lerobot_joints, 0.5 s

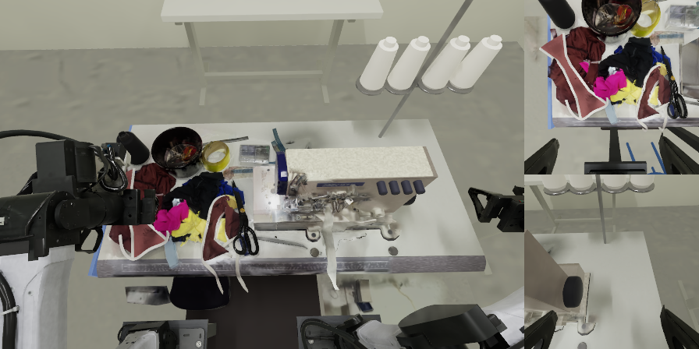R joints -65 92 96 -61 -49 -48, 272 -514 312, 84 -1 -54, -2 -100 -2, 92. L joints 5 76 94 -83 3 6, 272 246 300, 44 0 -90, -2 -100 -1, 92. Camera 57 -20 816, 47 -1 -88, -3 -100 0
{"right_j1.pos": -65.1, "right_j2.pos": 92.5, "right_j3.pos": 96.1, "right_j4.pos": -60.5, "right_j5.pos": -49.0, "right_j6.pos": -47.7, "right_grip.pos": 100, "left_j1.pos": 4.9, "left_j2.pos": 75.6, "left_j3.pos": 94.3, "left_j4.pos": -83.1, "left_j5.pos": 2.8, "left_j6.pos": 6.1, "left_grip.pos": 100}

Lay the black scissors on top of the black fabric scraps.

{"right_j1.pos": -65.1, "right_j2.pos": 92.5, "right_j3.pos": 96.1, "right_j4.pos": -60.5, "right_j5.pos": -49.0, "right_j6.pos": -47.7, "right_grip.pos": 100, "left_j1.pos": -15.5, "left_j2.pos": 74.3, "left_j3.pos": 83.2, "left_j4.pos": -79.4, "left_j5.pos": -7.1, "left_j6.pos": -19.0, "left_grip.pos": 100}
